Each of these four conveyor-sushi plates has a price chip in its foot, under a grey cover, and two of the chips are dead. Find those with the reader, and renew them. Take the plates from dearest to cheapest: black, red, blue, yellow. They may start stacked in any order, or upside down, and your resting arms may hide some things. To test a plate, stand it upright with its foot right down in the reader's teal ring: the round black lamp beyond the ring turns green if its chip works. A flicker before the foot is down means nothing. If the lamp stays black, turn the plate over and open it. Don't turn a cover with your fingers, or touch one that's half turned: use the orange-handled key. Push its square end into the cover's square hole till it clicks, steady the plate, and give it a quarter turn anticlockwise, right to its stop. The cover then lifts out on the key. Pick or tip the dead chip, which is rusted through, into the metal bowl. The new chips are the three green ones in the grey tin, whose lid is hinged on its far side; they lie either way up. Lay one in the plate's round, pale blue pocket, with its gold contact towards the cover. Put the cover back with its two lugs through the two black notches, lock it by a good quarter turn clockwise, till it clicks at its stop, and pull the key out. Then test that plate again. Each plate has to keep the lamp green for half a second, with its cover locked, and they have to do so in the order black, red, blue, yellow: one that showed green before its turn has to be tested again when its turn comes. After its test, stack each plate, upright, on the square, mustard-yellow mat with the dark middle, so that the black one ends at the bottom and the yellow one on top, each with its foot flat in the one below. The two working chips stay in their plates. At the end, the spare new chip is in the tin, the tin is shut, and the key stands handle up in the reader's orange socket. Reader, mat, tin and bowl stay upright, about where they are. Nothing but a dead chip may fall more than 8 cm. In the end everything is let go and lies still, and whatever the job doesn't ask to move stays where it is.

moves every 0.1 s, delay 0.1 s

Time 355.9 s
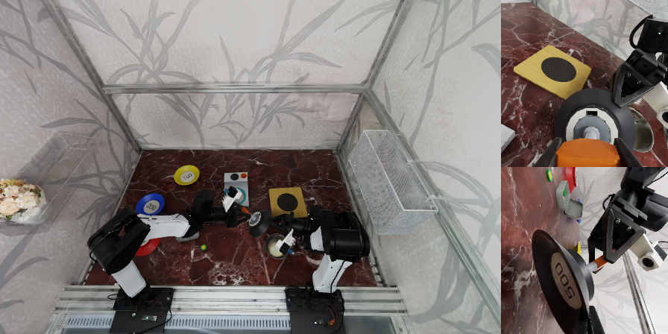C551 R513705341404507525494400506003 L495703348592534519533458415045

L501501499
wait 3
L501501499
L502502499
L502502499
L502502499
L502502499
L502502499
L502502499
L502502499
L502502499
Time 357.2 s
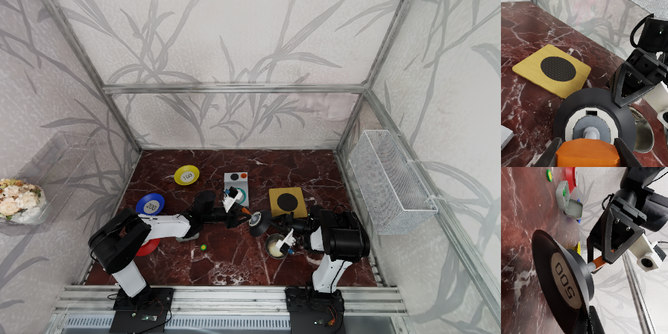C551 R513705341404507526494400506003 L495703348592534520533458416045

L501502499
L501502499
L501502499
L501502499
L501502499
L501502499
L500501499
L499500499
L498500499495496502490
L498500499491492503490
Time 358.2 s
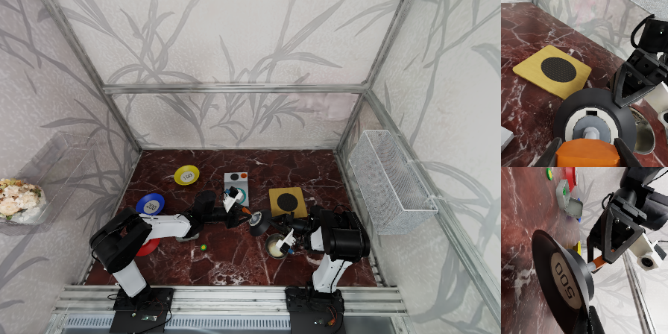C551 R513705341404507526494400506003 L495703348592534520534458416045

L498500499486486505490
R499499498 L497500498482482506490
R499499498 L497501498480480506490
R499499498 L496501498479479506490
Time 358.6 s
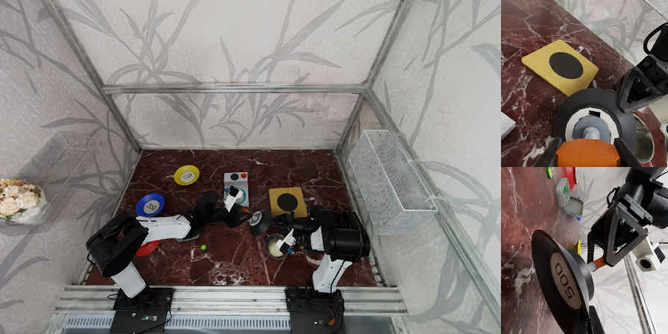C551 R513705341404507527494400506003 L495704348587541528548450428045

R498499498 L496501499479479506490
R498499498 L496501498478478506490
R498499498 L495502498478478506490
R498499497 L494502497478478506490
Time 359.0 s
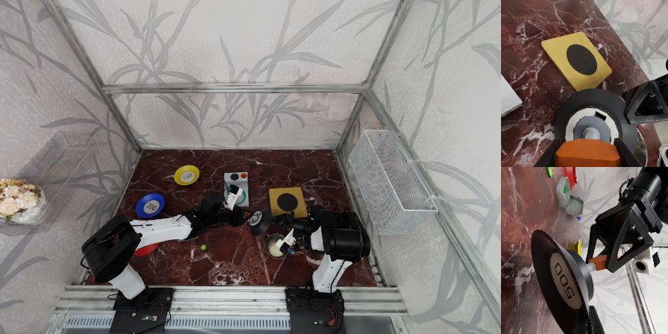C551 R513705342404507527494400506003 L495704349577552537564441450045

R498499497 L494502496478478505490
R498499497 L493502496478478505490
R498499496 L493502496478478505490
R498499497 L493502496478478505490
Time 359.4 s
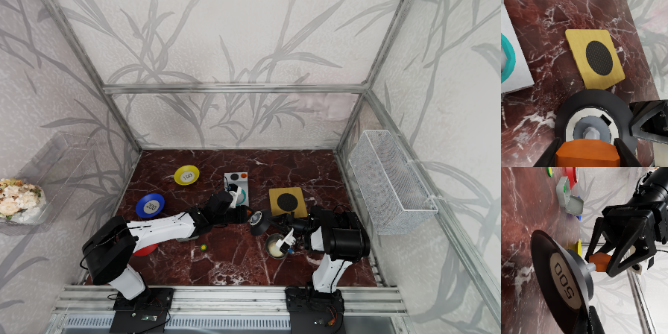C551 R513705341404507527494400505003 L495704348565564541575438476045

R498499498 L494503497478478505490
R499500498 L494504498478477505490
R499500498 L494504498479477505490
L493504498479477505490
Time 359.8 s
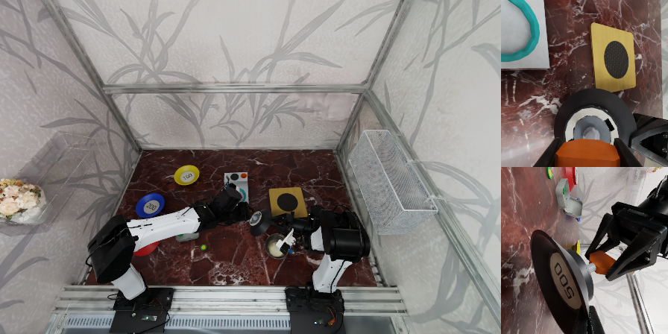C551 R513705341404507526494400505003 L495704348553575540581441505045

L493504497479477505490
L493504497479477505490
L493504497482481504490
L493504497486485503490
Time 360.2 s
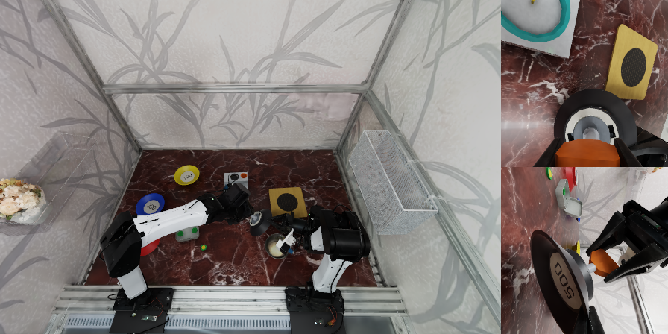C551 R513705341404507526494400505003 L495704348541585534580449532045

L493503497489488502490
L494503498491490502490
L495503499492491502490
L496502499493492502490
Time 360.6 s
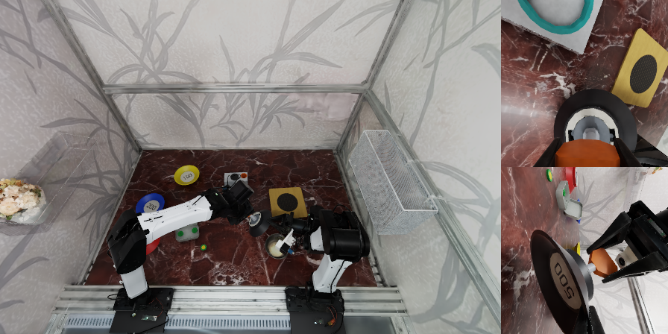C551 R513705341403507525494400505003 L494704347536588531577454543045

L496502499493492502490
L496502499493492502490
L496502500493492502490
L496502500493492502490
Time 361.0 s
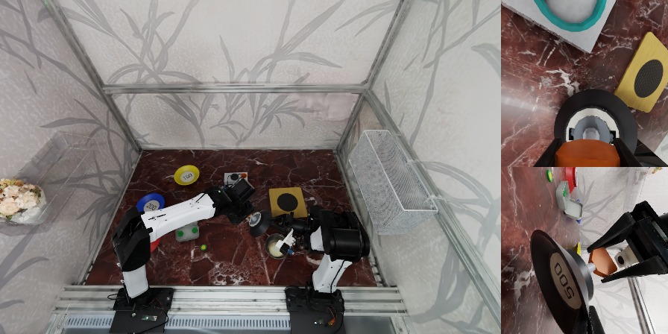C551 R513705341403507525494400506003 L494704347532591528575458551045

L496502500493492501490
L496502500493492501490
L496502500492492501490
L496502500492492501490
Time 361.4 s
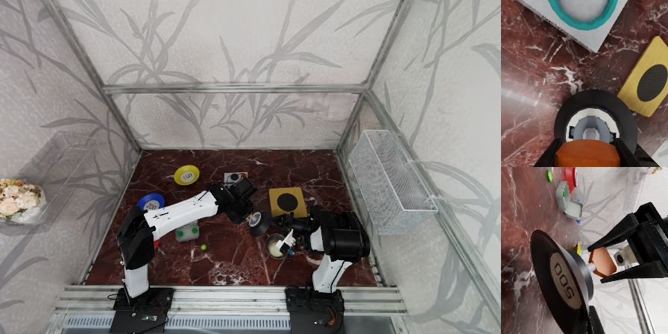C551 R513705341403507525494400506003 L494704346528592525573462557044

L496503500492492501490
L496503500492492501490
L496502501491491501490
R501499502 L500500500500500500490
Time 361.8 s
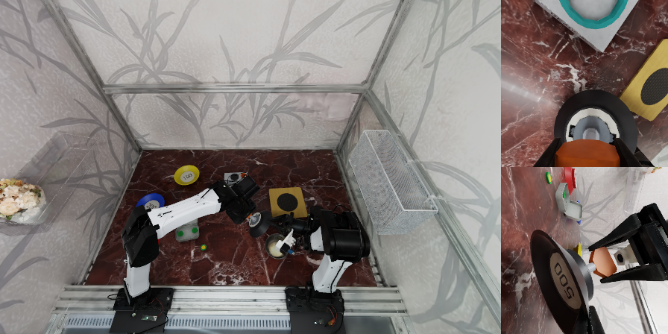C551 R513705340403507525495401509003 L494704346525594521572467561044

R500499502503501499497 L500500500500500500490
R500499502504501499497
R500499502503500499497
R500499502503500499497
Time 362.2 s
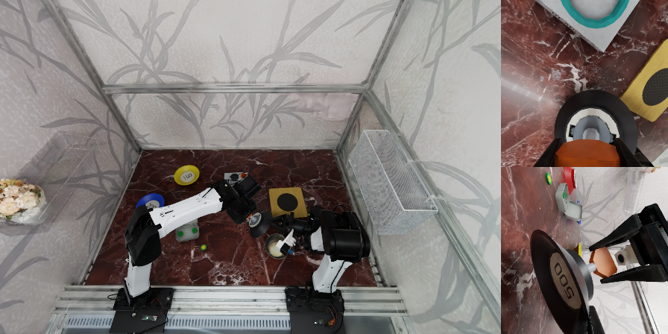C551 R513705340403507525495400508003 L494704346524594522572467561044

R500499502
R500499503
R500499503
R500499503
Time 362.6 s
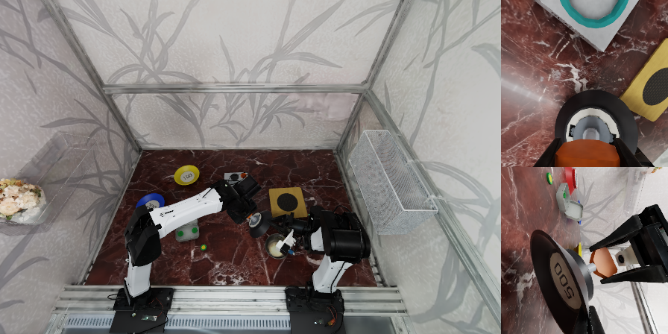C551 R513705340403507525494400508003 L494704346525594522572467561044

R500498503
R500498503
R500498502
R500498502
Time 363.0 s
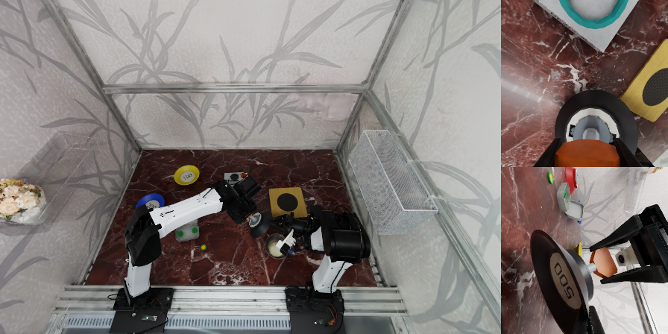C551 R513705340403507525494400507003 L494704346524594522572467561044

R500498502
R500498501 L497499500501500498490
R500498501 L496500501502502496490
L495500502504503495490
L494500502504505495490
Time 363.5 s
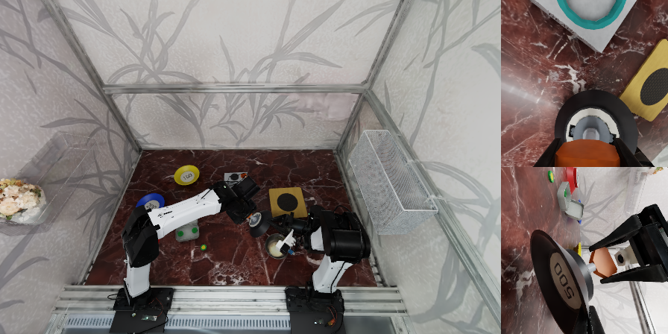C551 R513705341404507525493400505003 L494704346529592525571462559044

L494500502503504497490
L494500501501503500490
L493500502
R499501499497500501497 L492501503
